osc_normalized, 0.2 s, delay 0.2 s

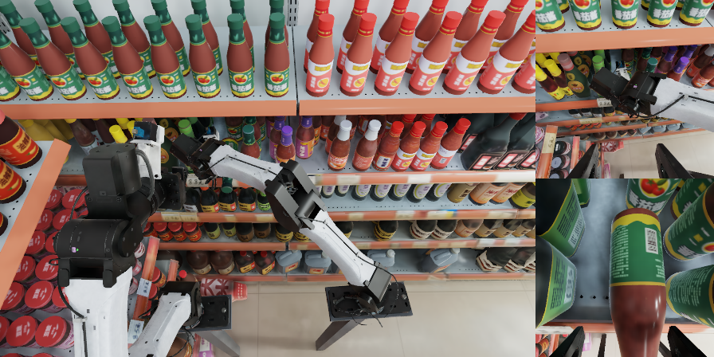R 418 148 69, 59 -11 -80, -2 -99 12, 72. L 191 199 374, 81 -16 -56, -17 -98 2, 51. Camera -172 25 881, 55 -2 -84, -7 -100 -2

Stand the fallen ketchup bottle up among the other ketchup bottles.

[0.001, 0.001, 0.002, 0.002, -0.004, 0.001, -0.54, 0.003, 0.001, -0.002, 0.001, 0.007, -0.001, -0.07]
